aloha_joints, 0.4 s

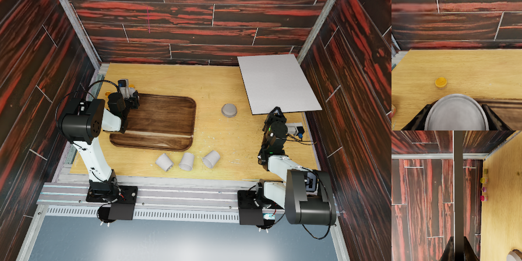R joints -1 63 9 51 19 90, 328 -359 190, 95 -32 -5, -5 0 -100, 9. L joints -1 109 37 58 0 -1, 472 301 99, 97 0 -25, 0 -100 1, 55. Camera -190 -31 886, 50 1 -86, 3 -100 1
[-0.015, 1.905, 0.639, 1.020, -0.005, -0.010, 0.61, -0.011, 1.102, 0.165, 0.891, 0.327, 1.570, 0.10]

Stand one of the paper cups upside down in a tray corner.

[-0.015, 2.054, 0.638, 1.183, -0.005, -0.010, 0.58, -0.011, 1.102, 0.165, 0.891, 0.327, 1.570, 0.00]
